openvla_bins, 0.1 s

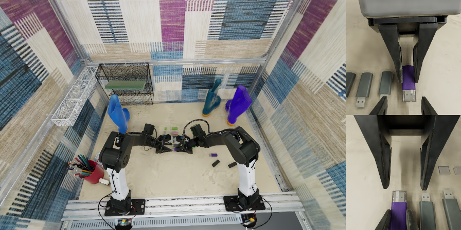R 32 221 945, -82 40 40, -4 -75 66, 19. L -16 207 937, 86 31 40, 3 77 -64, 39. Camera 896, -1 -64 -77

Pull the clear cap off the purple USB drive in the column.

128 128 128 128 128 128 11 128 128 128 128 128 128 109
